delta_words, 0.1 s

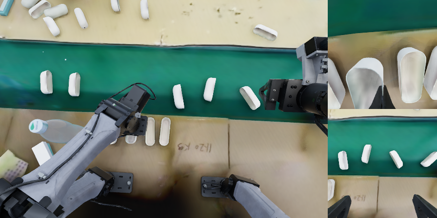R 295 399 156, 1 88 48, 100 0 -3, 92. L -103 642 103, 5 100 2, 99 -5 -12, 0. Camera 702, 0 96 27, 100 0 0

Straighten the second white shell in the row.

R right 0 L left 11 down 20 away 2 ccw 2 tipleft 6
